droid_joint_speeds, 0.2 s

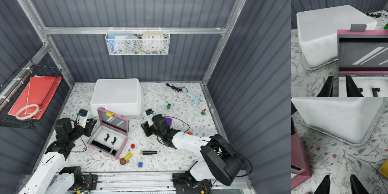R joints 39 80 31 15 -3 14, 286 -56 100, 61 57 -55, 54 -81 -24, 32. L joints 2 45 23 -8 24 14, 283 245 156, 81 -38 -45, -43 -90 0, 20. Camera -133 -60 867, 64 0 -77, -2 -100 -1

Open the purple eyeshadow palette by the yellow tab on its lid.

[0.03, 0.05, 0.01, -0.22, 0.61, 0.37, 0.64, 0.00, 0.00, 0.00, 0.00, 0.00, 0.00, 0.78]
